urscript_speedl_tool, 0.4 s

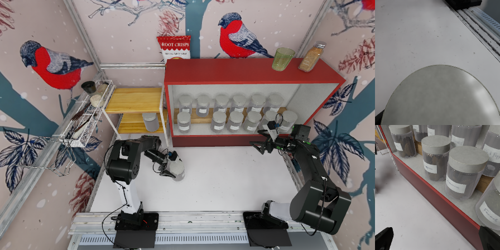R 350 641 459, -70 39 60, 66 2 75, 91. L -59 801 362, 81 50 -30, -34 -2 -94, 91. Camera 883, 0 76 65, 100 0 0

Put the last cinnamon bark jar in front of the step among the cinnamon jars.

speedl(in_tool([-0.017, -0.058, 0.069, 0.08, 0.05, -0.11]), a=5) # right
rq_move(0) # right
speedl(in_tool([0.051, -0.009, -0.050, 0.04, -0.02, 0.07]), a=5) # left
rq_move(0) # left
